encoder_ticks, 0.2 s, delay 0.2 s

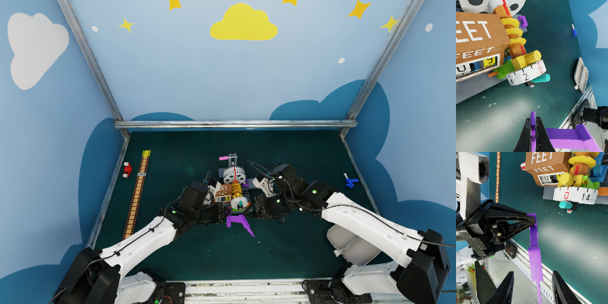R joints 46 78 61 -39 -29 40, 202 -16 194, 5 69 -73, 20 -72 -67, 43. L joints -34 70 36 -9 23 -35, 237 63 132, 32 -71 -63, -28 -71 65, 5. Camera -112 78 906, 63 -3 -78, -2 -100 2
2571,2932,2746,1609,1720,2501,43,1665,2850,2463,1947,2312,1654,5

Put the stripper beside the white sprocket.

2580,2938,2745,1625,1722,2501,44,1699,2879,2505,1856,2379,1693,0
